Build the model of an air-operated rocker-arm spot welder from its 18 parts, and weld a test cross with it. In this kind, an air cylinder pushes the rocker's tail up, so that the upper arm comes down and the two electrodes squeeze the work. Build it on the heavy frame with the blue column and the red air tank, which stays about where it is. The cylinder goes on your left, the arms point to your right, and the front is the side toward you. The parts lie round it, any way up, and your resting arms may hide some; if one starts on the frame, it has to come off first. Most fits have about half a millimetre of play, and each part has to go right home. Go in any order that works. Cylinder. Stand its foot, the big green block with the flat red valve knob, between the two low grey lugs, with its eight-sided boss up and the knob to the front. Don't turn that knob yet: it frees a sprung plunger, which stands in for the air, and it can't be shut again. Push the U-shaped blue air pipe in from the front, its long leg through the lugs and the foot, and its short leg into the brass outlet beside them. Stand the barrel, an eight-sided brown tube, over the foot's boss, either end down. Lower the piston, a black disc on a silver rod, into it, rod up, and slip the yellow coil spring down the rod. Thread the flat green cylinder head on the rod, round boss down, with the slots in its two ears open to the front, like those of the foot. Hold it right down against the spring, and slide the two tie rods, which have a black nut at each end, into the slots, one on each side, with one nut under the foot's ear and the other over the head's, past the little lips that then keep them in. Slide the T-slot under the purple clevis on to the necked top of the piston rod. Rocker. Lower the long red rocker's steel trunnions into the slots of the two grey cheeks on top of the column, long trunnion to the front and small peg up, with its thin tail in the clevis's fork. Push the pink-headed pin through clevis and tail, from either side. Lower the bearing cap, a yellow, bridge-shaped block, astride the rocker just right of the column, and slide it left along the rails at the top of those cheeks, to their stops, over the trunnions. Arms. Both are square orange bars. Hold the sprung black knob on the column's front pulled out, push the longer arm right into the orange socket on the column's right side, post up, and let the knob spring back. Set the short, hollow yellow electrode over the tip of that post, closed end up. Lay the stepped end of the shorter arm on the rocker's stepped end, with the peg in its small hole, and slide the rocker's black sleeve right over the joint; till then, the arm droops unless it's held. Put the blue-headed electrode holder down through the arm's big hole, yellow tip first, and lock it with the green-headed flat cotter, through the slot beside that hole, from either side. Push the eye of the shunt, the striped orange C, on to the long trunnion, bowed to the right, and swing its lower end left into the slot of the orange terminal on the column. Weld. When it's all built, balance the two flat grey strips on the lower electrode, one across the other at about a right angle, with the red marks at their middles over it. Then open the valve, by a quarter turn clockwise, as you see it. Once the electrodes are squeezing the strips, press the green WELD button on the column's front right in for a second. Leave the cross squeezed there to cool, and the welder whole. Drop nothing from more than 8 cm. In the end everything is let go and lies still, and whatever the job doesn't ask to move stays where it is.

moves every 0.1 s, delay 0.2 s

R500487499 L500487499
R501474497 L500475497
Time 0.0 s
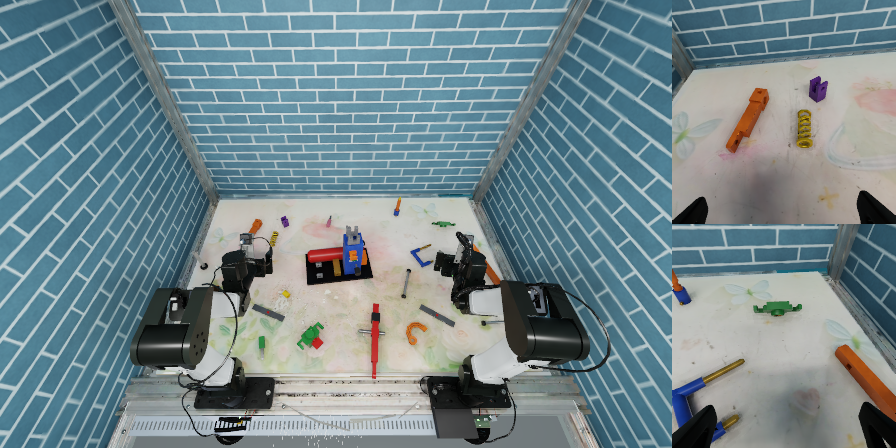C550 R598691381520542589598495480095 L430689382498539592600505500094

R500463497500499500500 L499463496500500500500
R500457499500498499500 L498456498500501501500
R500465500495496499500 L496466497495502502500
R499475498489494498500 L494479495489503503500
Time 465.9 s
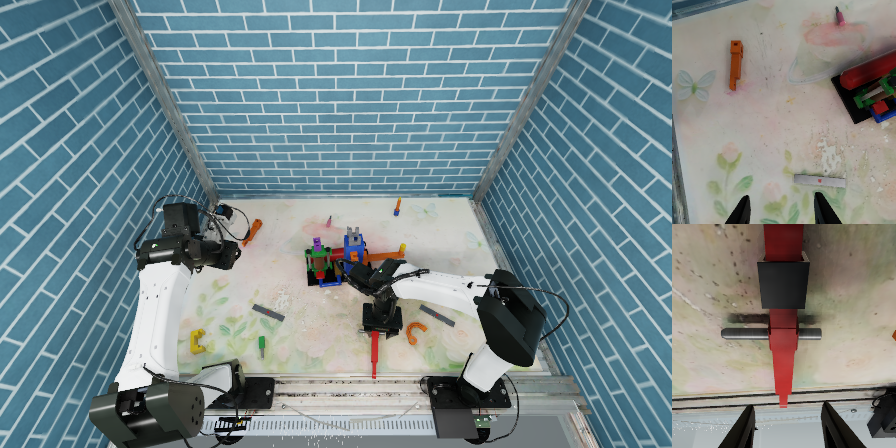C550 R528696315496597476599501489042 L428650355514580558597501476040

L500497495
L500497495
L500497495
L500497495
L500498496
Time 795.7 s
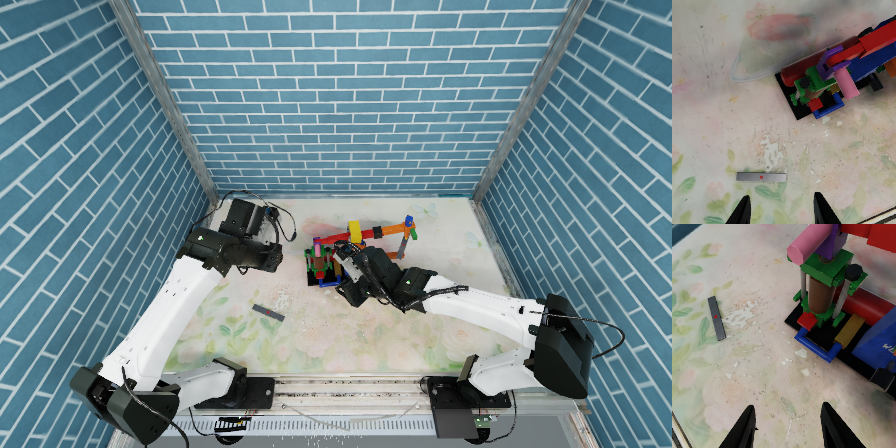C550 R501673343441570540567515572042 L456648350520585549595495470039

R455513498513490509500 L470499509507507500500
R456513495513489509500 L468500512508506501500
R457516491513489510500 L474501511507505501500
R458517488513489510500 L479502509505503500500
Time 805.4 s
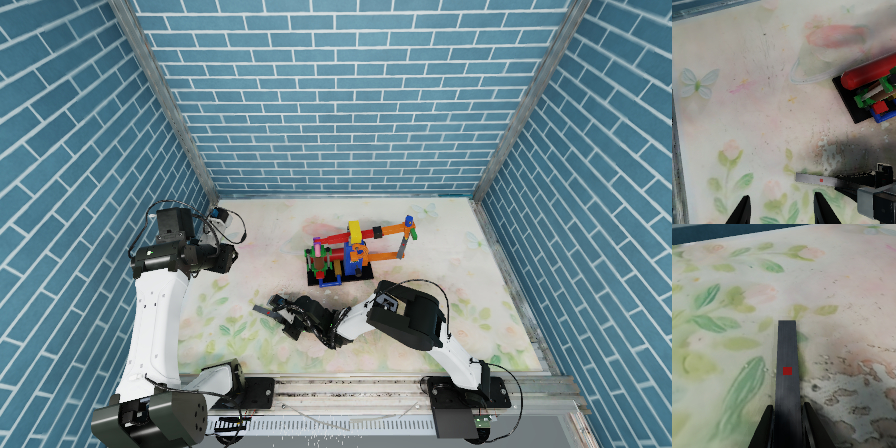C550 R451709335419550532537500593017 L427650353514579560597500477039

R542443518497509499490
R545437519498510501490
R548442514498510501490
R551449510497510500490
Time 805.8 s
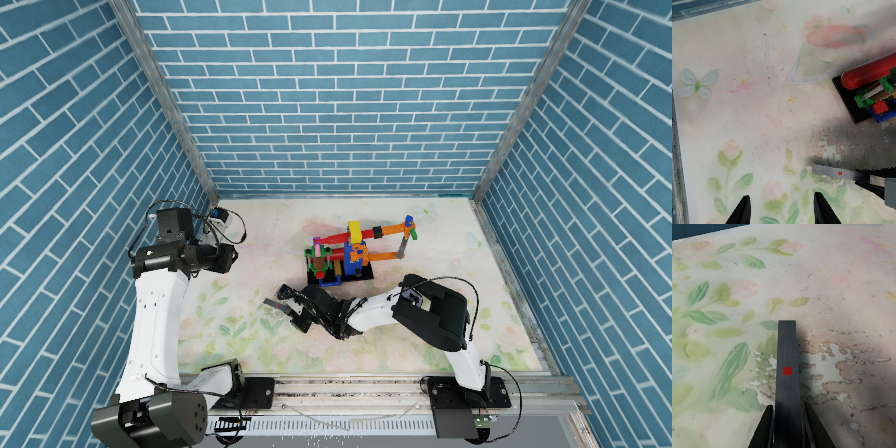C550 R461699338425557534542501591017 L427650353514579560597500477039

R550460506497509499490
R547466504497508499490
R542472502497507500490
R542475500497508500490
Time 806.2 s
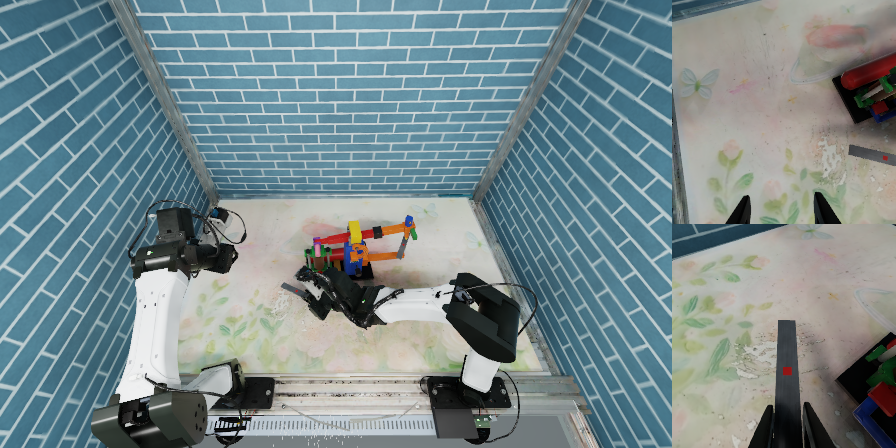C550 R476685342429559540550502587017 L427650353514579560597500477039

R543475499498508500490
R543475499499509501490
R544476501500511502490
R545479502500512502490
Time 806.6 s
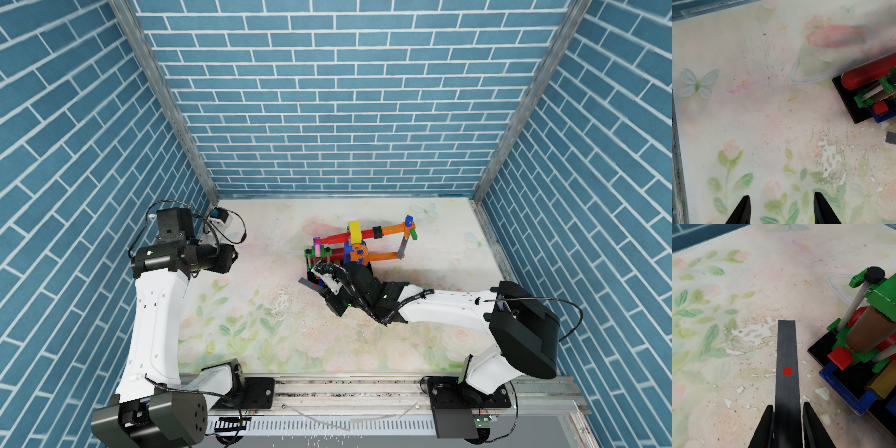C550 R489679342434562542556503583017 L427650353514579560597500477039

R545481502500513502490
R546486503502515503490
R547491504503518504490
R546495505504519504490
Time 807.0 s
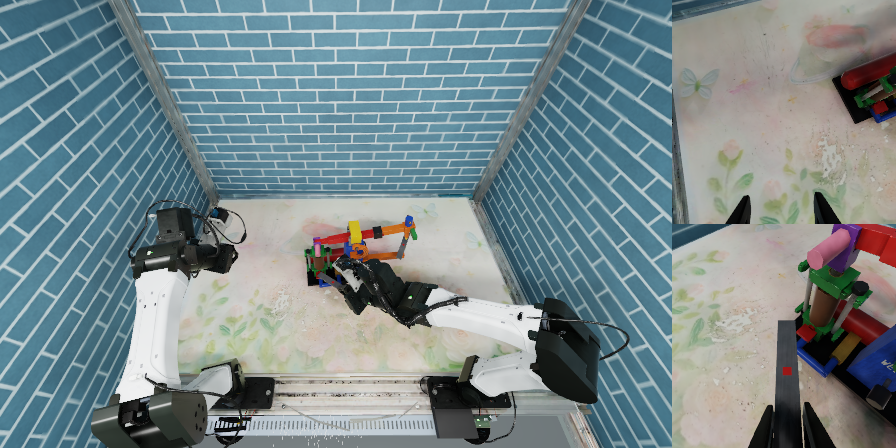C550 R503673342439562549565503576017 L427650353514579560597500477039

R545498504504517503490
R544499503505515502490
R540500502505513501490
R530503501503504499490
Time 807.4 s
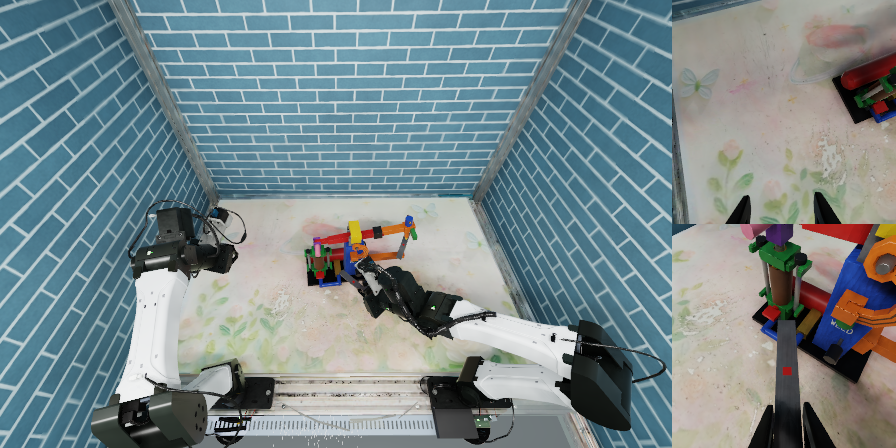C550 R517674342447561559575501566017 L427650353514579560597500477039

R521506501500497497490
R513507503499491495490
R506506502498487495490
R502503502498485495490
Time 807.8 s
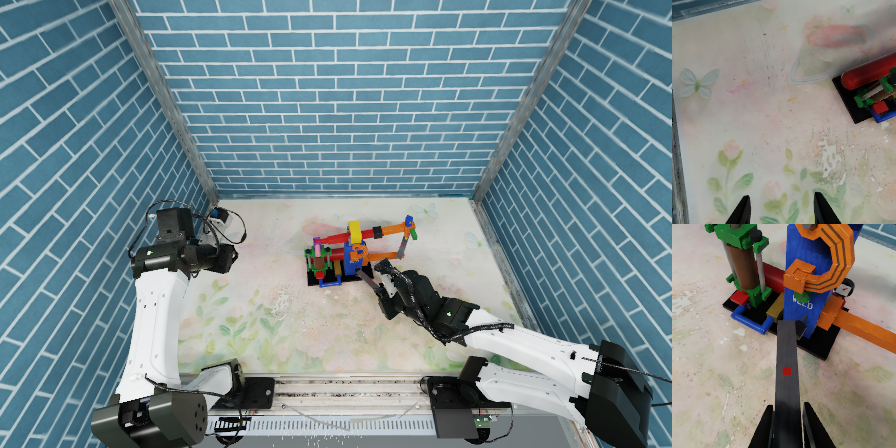C550 R528677343454563563580498560017 L427650353514579560597500477039

R501501503498485496490
R499496504499485498490
R498491506500485500490
R497489506500485501490
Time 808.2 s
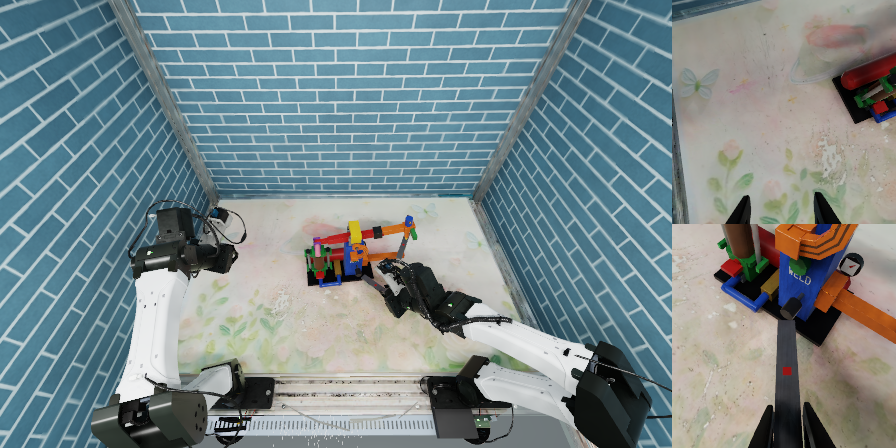C550 R533682344455571554574495568017 L427650353514579560597500477039

R498489505500486502490
R498489504500486502490
R498489504500486503490
R498488504500486504490
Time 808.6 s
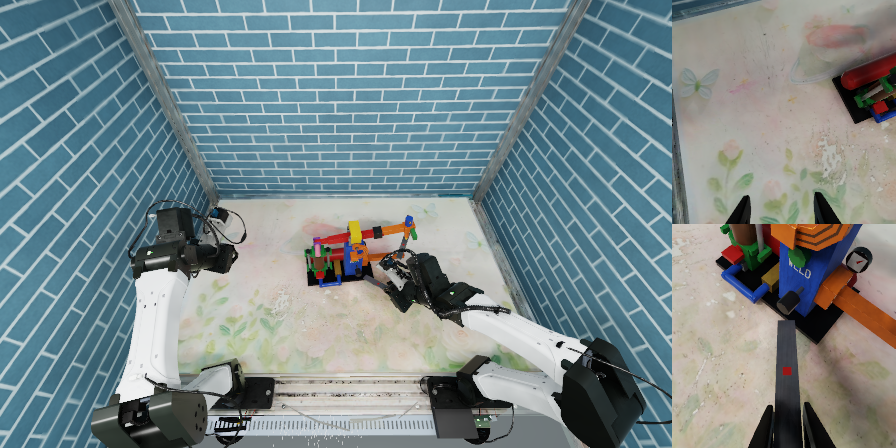C550 R535683346452574547567496574017 L427650353514579560597500477039

R499487504501486505490
R499487503501485505490
R499486502501485506490
R499485502501484507490
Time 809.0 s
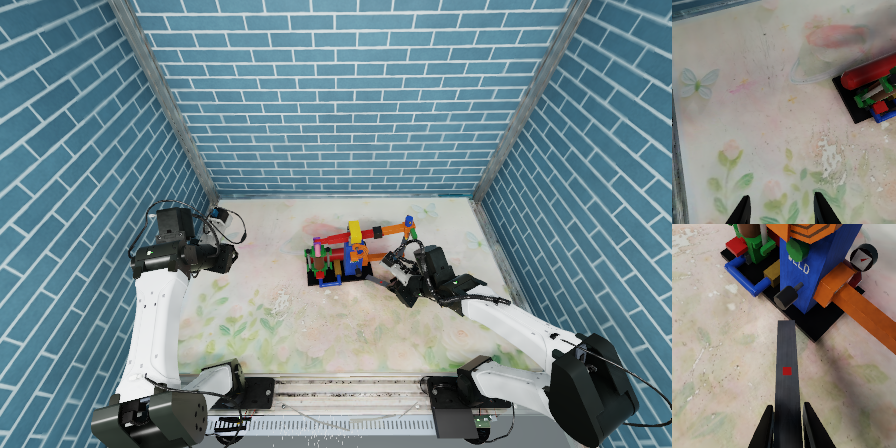C550 R538684349448575541561499580017 L427650353514579560597500477039

R500484501502484509490
R501482501503483511490
R502480501503483512490
R504476503505483514490
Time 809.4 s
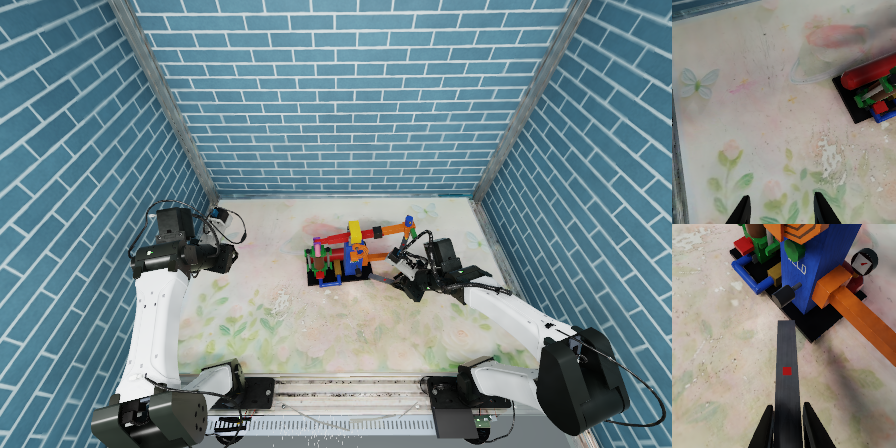C550 R541683351442574534553502585017 L427650353514579560597500477039

R506473504506483516490
R509472505507485517490
R510472506508487517490
R510474508508489515490
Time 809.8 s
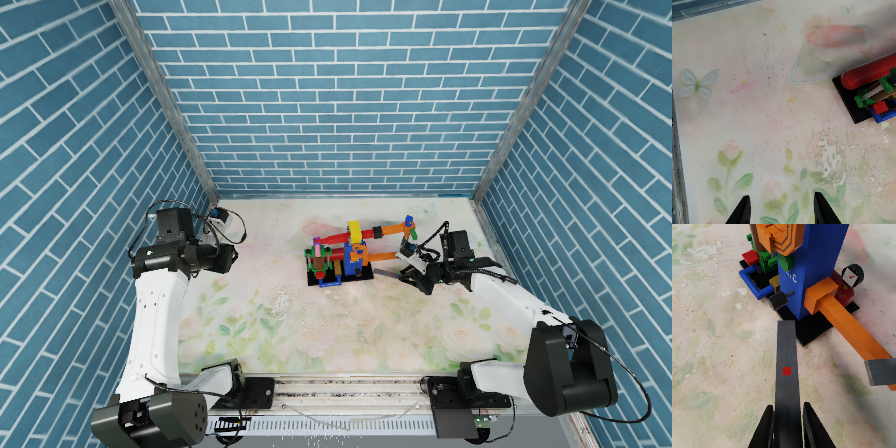C550 R547679354433567530545505589017 L427650353514579560597500477039

R511476510508490514490
R513481514507492512490
R515484517506493511490
R516488519506494510490
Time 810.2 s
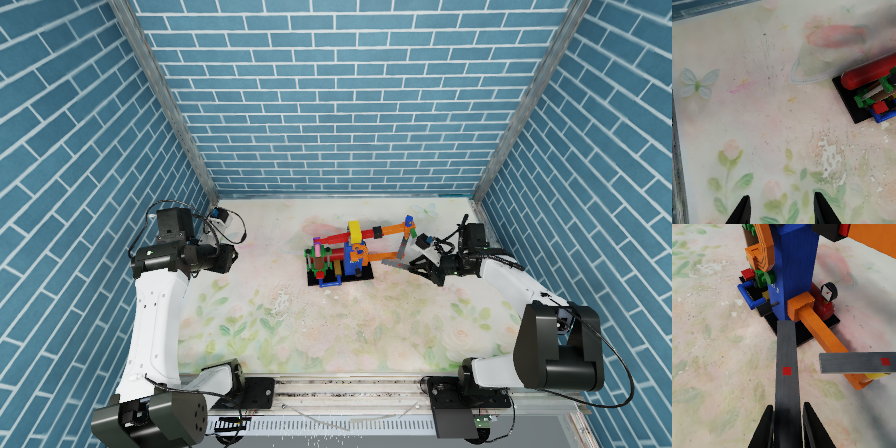C550 R555675361424558531540503592017 L427650353514579560597500477039

R516489520506495510490
R517490520506496510490
R518490521506497509490
R514491521505499509490
